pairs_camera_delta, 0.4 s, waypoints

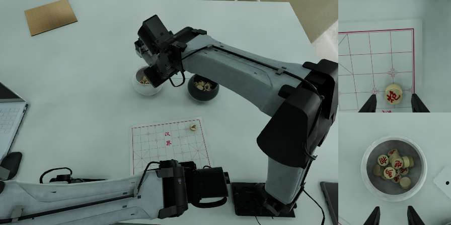R -52 -130 533, -32 4 95, 74 -62 27, 36. L 69 223 468, 27 36 89, 8 92 -39, 45. Camera 561, -1 -40 -92

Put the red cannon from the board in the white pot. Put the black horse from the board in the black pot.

R: position x=+45 y=+41 z=-21 rotation rx=+1.0 ry=-0.5 rz=+0.7 grip=+1 | L: position x=-1 y=+0 z=+1 rotation rx=-0.1 ry=+0.5 rz=-0.2 grip=+1
